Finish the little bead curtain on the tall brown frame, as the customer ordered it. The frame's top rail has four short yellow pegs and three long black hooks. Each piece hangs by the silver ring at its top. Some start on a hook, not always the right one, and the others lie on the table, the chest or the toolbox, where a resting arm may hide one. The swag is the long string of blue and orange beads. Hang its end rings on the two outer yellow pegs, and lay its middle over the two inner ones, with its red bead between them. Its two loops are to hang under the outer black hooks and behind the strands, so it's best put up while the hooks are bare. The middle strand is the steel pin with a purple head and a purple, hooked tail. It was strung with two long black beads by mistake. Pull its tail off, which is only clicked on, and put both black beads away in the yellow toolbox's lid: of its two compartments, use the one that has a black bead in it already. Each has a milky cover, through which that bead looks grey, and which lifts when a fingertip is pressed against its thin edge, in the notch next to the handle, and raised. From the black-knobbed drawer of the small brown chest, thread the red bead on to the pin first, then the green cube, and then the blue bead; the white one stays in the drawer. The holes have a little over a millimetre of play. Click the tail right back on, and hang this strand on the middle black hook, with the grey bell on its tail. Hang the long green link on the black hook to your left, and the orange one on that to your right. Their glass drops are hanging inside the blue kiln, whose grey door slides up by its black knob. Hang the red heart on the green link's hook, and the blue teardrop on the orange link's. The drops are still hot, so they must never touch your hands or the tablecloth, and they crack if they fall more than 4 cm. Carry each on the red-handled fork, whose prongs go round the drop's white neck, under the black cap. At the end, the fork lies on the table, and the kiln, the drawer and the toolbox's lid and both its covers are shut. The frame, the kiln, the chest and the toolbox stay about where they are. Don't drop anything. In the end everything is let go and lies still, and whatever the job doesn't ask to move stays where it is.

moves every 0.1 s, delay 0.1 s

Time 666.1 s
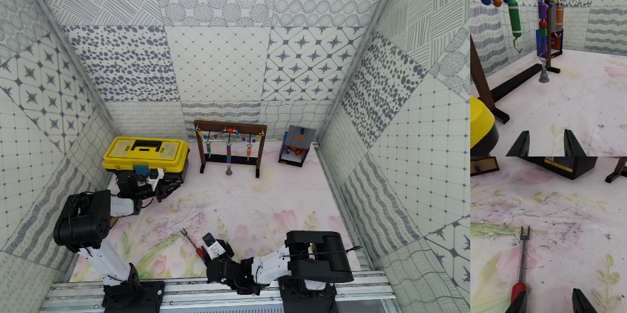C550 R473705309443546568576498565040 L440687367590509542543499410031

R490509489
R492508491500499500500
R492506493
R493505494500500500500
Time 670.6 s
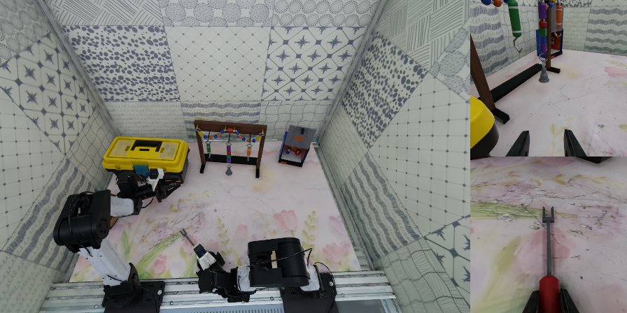C550 R465719305439545566573498568017 L440687367590509542543499410031

R502502500
R502502500
R502502500
R502502500
R502502500
R502502500
R502502500
R501502500
R501502500
R501502500
R501502500
hold
R502487500
R502473501
R512467508500503499490
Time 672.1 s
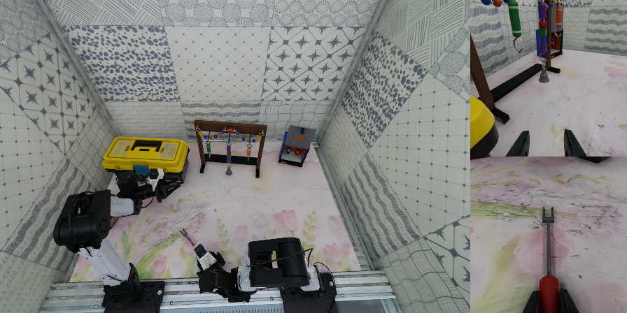C550 R465718305440545566573497568018 L440687367590509542543499410031

R519465515500506502490
R527473522500509504490
R531482526501511504490
R530485526501511506490
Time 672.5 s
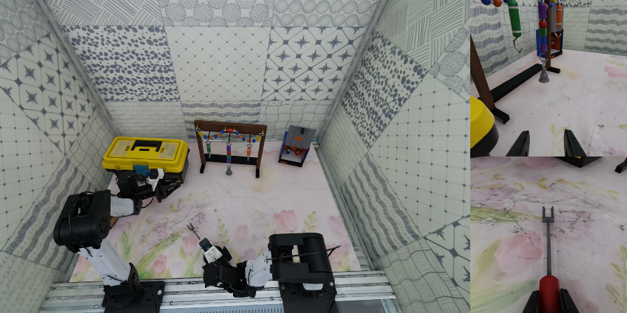C550 R473713309445548568576493565018 L440687367590509542543499410031

R529482527502512508490
R528477528502513510490
R525475528503512511490
R525474529503513512490
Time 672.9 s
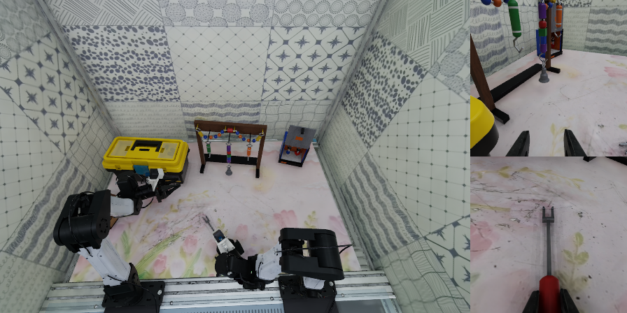C550 R486714317455551573582490557018 L440687367590509542543499410031

R527477529504513511490
R525476529504512511490
R525476529505511512490
R524475530505511512490
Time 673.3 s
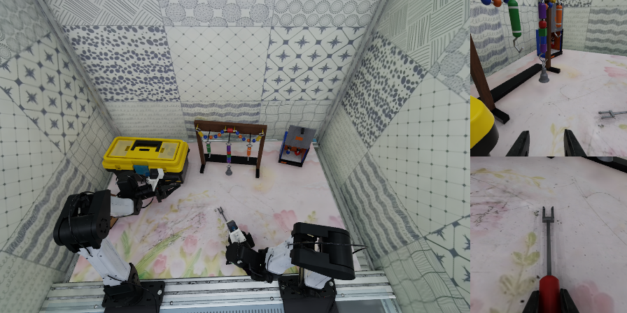C550 R499714326465550579588490546018 L440687367590509542543499410031

R522475528505509511490
R520475528506509511490
R520475529506508511490
R520477528506508510490
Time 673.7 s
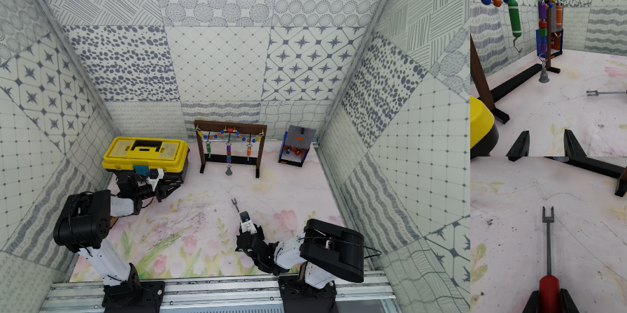C550 R511712334475550583594491534018 L440687367590509542543499410031

R521476529506507510490
R521475530507507510490
R521476530508507510490
R521476530508507509490
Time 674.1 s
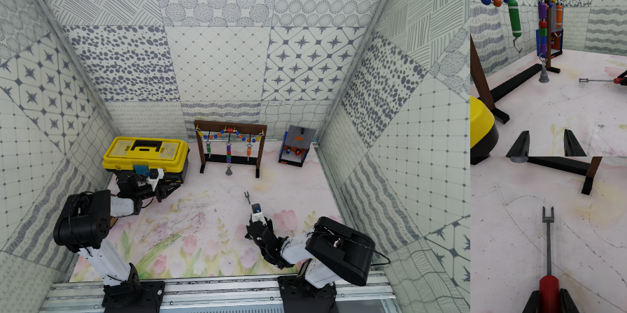C550 R522712343485550585597492522018 L440687367590509542543499410031

R521475531509506509490
R520474532509506508490
R521473532510506508490
R521474533510506507490
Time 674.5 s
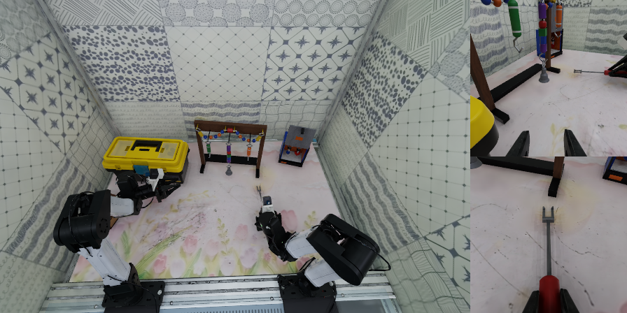C550 R534712350494550586599493511018 L440687367590509542543499410031

R521473534510506507490
R522473536511506507490
R522472539511506506490
R521470541512506506490
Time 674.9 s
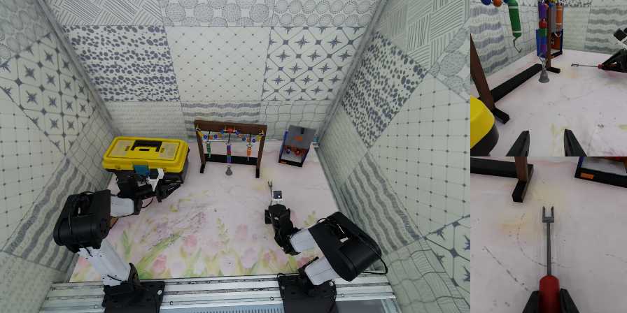C550 R546712356503551586600494500018 L440687367590509542543499410031

R521469542513506505490
R523469542513506505490
R524470541513506504490
R526469542513506504490
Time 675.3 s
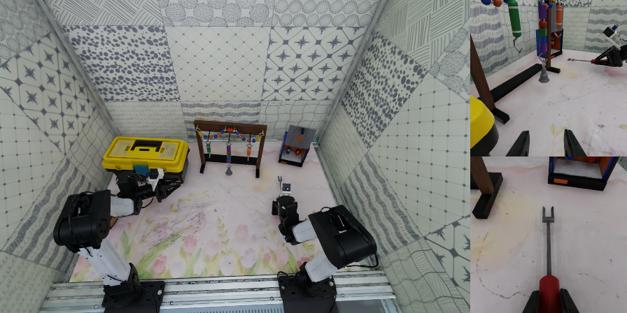C550 R556712365512550586599495489018 L440687367590509542543499410031

R527469542513506503490
R527469542513507503490
R527470543512506502490
R525471543512505501490
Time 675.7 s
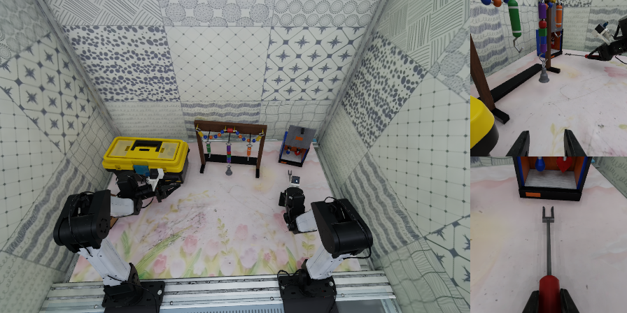C550 R567710374519549585598497479018 L440687367590509542543499410031

R522473540511504501490
R515476538510502501490
R508477535509500501490
R505478533509499500490
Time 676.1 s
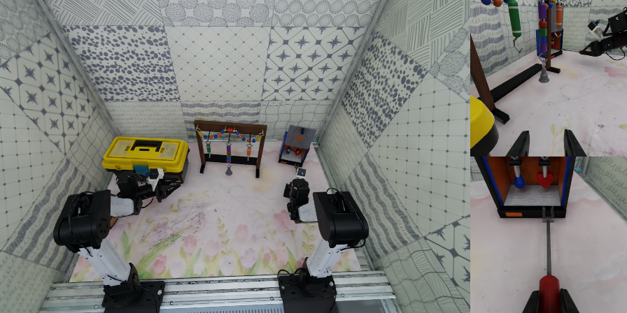C550 R574709383524547585596498474018 L440687367590509542543499410031

R503478529509499500490
R503478526508499500490
R502477524508499500490
R503476524509499500490
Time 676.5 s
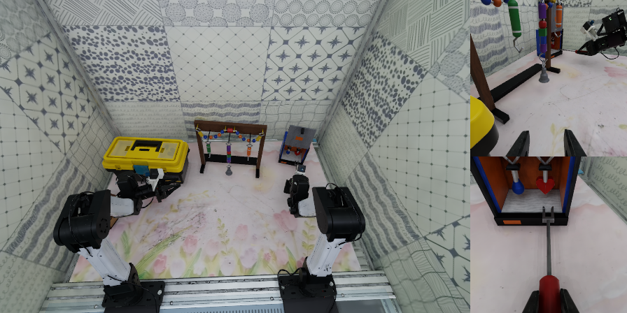C550 R575709387524547585596498474018 L440687367590509542543499410031

R503477524509499500490
R503478523509499500490
R502477523509499500490
R501477520509499500490
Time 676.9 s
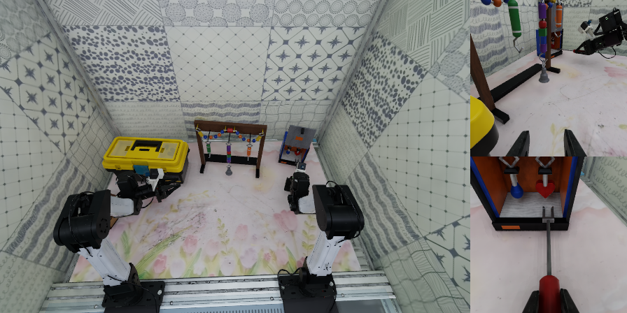C550 R576709390524548585597498474018 L440687367590509542543499410031

R501476518509499500490
R501477516509500500490
R501477516509500500490
R501476516510500500490
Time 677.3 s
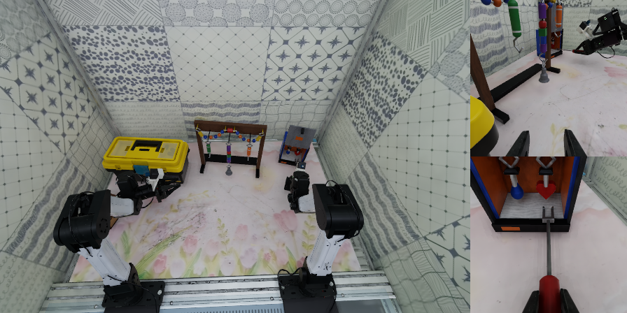C550 R576709391523548585597498474018 L440687367590509542543499410031

R501476516510500500490
R500478514509500500490
R500483510507500500490
R500489506505500500490
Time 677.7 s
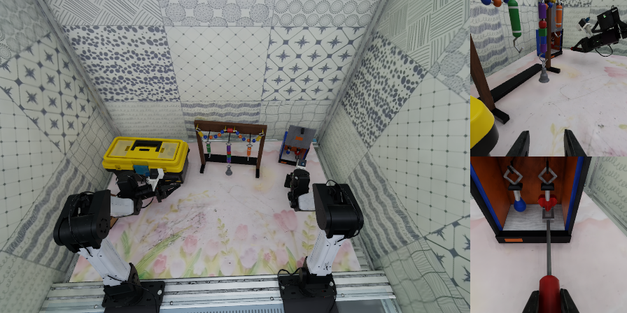C550 R576706394523544587597499474018 L440687367590509542543499410031

R500494503
R500497501
hold
hold
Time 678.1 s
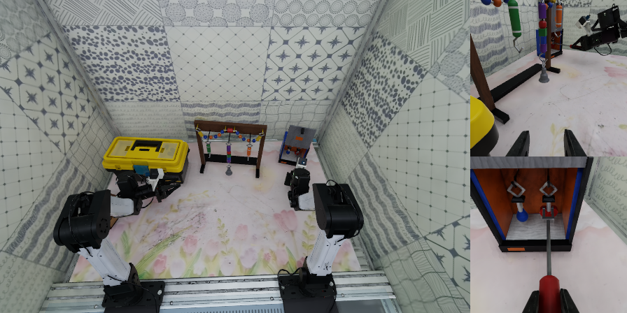C550 R576704395523541588597500474017 L440687367590509542543499410031

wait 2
R501501501
R502501503
R502501506
R502502509
R502504510500501500490
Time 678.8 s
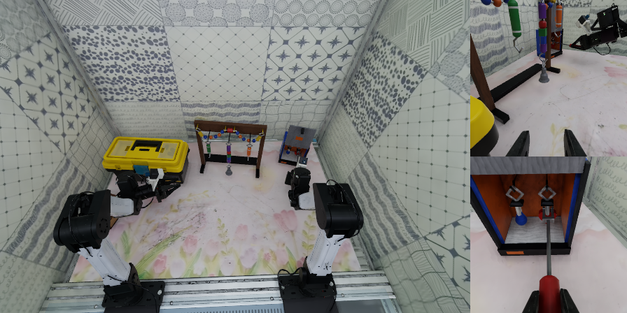C550 R576703397524539589596501474017 L440687367590509542543499410031

R503505510
R503504510
R503502510
R502502507
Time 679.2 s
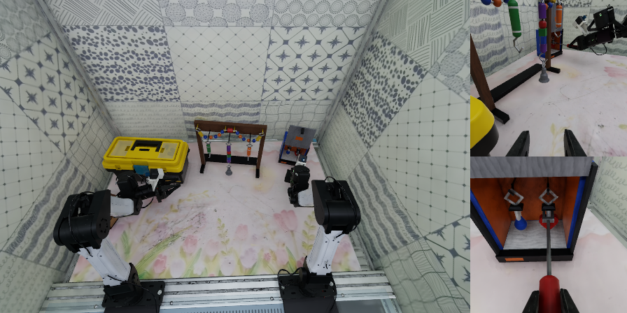C550 R577703400524539589596501473017 L440687367590509542543499410031

R502503506500500500490
R502503504
R501501503
R500496502501500500490
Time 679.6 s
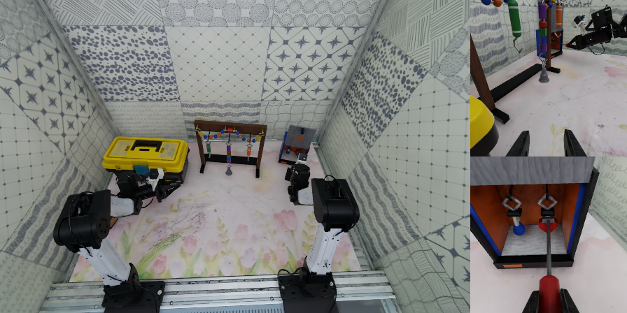C550 R578703402525538589596501473018 L440687367590509542543499410031

R499497501
R499498500
R499498500
R499498500
R499498500
R499498500
R499498500
R499498500
R500498500
R499498500
R500498500
hold
R499498500
R499496499
R498493498
R497491495501500500490
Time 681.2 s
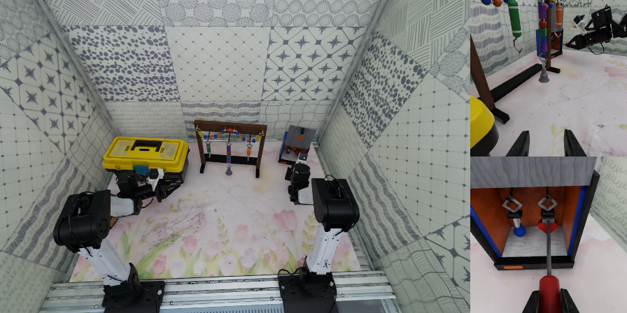C550 R578703402524538589596501473018 L440687367590509542543499410031

R496489491
R496493486500499500490
R495498481
R493499475
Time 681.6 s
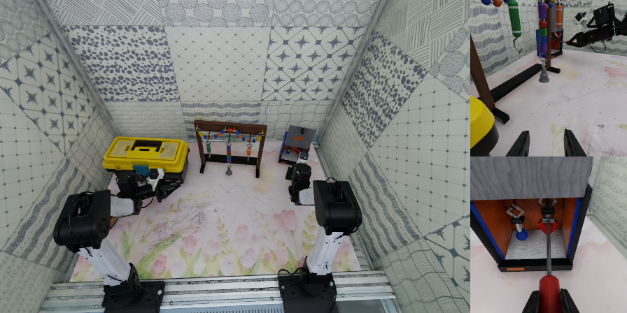C550 R577700400524537590596502474018 L440687367590509542543499410031

R491496471
R489497466
R488499464
R487498464
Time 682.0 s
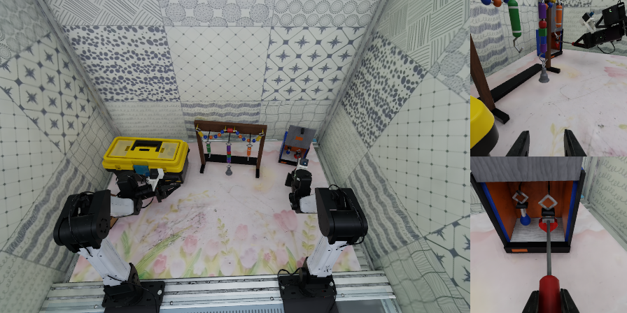C550 R575700391522538590597501475018 L440687367590509542543499410031

R485495464
R478490468502502500490
R474488471501502500490
R470488473500502501490
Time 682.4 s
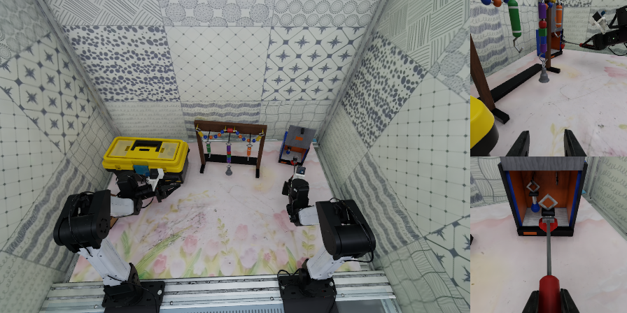C550 R568698381520537591598501478018 L440687367590509542543499410031

R471494471497503501490
R484504476495504500490
R485508475494505499490
R483509473493505499490
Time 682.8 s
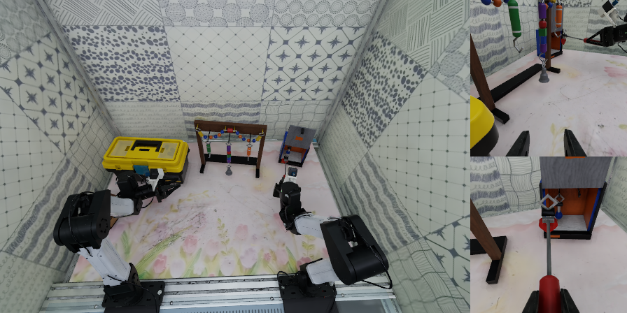C550 R556690375516533593598504482018 L440687367590509542543499410031

R486509475494504498490
R484504475495504499490
R485504473494505498490
R489507476494505498490
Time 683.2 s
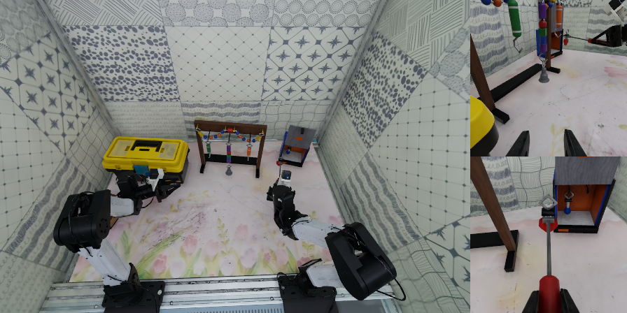C550 R547689368515535593598504483018 L440687367590509542543499410031

R485503477495504498490
R484500477495505497490
R488499481496505497490
R484494483498505498490
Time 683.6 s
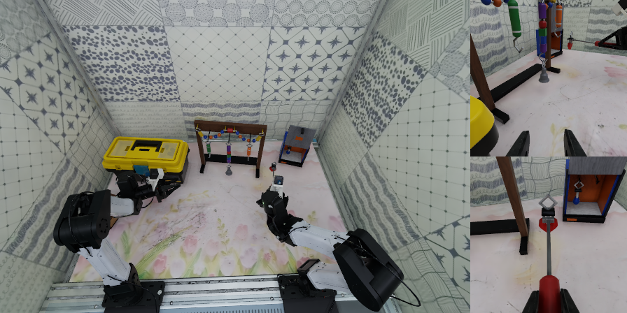C550 R539689362512538592599503486018 L440687367590509542543499410031

R483493482498506498490
R488496485498506497490
R484496486498505497490
R483498487498506496490
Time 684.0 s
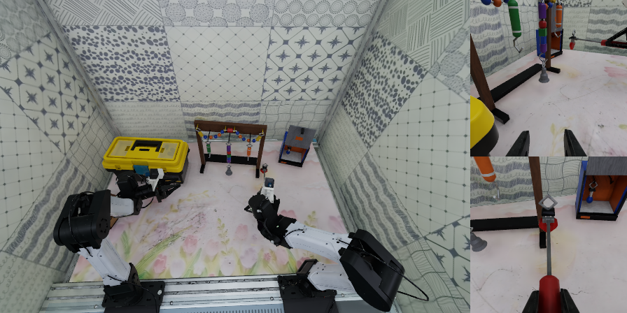C550 R530685358510538592599504488018 L440687367590509542543499410031

R474499487498505496490
R468500488498504495490
R470502492498505495490
R471502495498505494490
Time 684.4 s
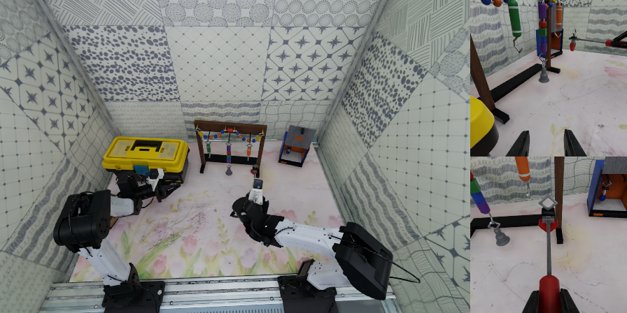C550 R517683354507539592599505490018 L440687367590509542543499410031

R486503497499505494490
R485504499499505494490
R482505500499505494490
R483504500500504494490
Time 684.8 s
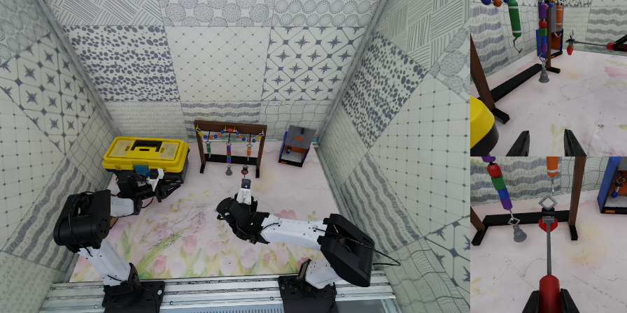C550 R507683354507541591599506490018 L440687367590509542543499410031

R479504500500503494490
R478504500500503493490
R482503501500503493490
R478503501500502493490
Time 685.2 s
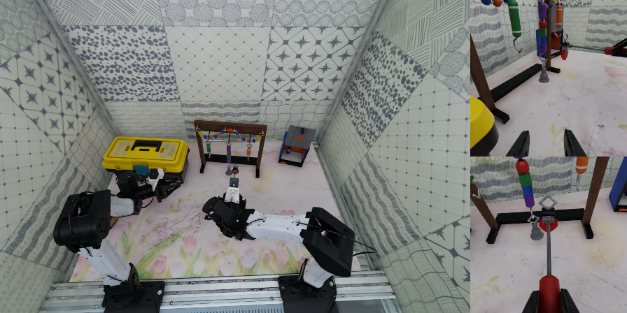C550 R496683355506541591599506491018 L440687367590509542543499410031

R478504501500503492490
R483504501501503492490
R479506500501502492490
R478506500500502492490
